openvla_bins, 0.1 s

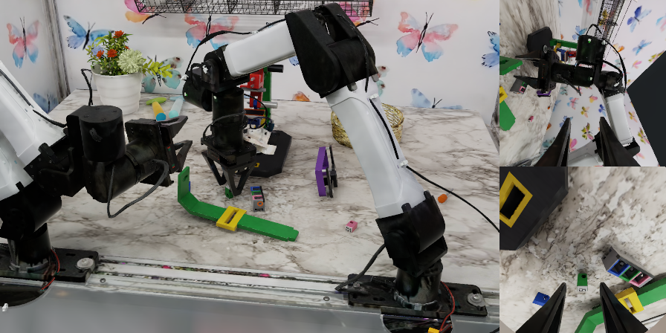R -39 33 1157, 0 88 48, 59 39 -71, 46. L -110 -54 964, 53 -41 75, -14 -91 -40, 35. Camera 617, 0 -88 -48

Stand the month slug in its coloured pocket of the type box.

128 128 128 128 128 128 115 128 128 128 128 128 128 99
